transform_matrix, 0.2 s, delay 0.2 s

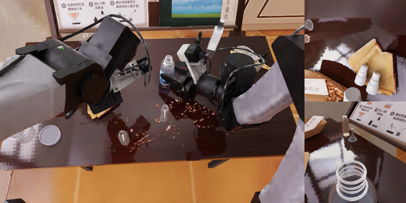R 372 -63 57, 54 81 -22, 83 -56 -2, 37. L 300 106 108, 48 13 -87, -78 -39 -49, 20. Camera 49 -2 551, 42 -2 -91, -3 -100 2
right matrix: 0.136 0.828 0.544 0.372 0.171 -0.561 0.810 -0.063 0.976 -0.017 -0.218 0.057; gripper: 0.037
left matrix: 0.407 -0.778 0.479 0.300 -0.909 -0.395 0.131 0.106 0.087 -0.489 -0.868 0.108; gripper: 0.020

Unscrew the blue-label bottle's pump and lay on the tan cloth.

right matrix: 0.149 0.825 0.546 0.371 0.174 -0.565 0.806 -0.065 0.973 -0.025 -0.228 0.054; gripper: 0.026
left matrix: 0.407 -0.814 0.414 0.285 -0.913 -0.358 0.194 0.119 -0.010 -0.457 -0.889 0.087; gripper: 0.008
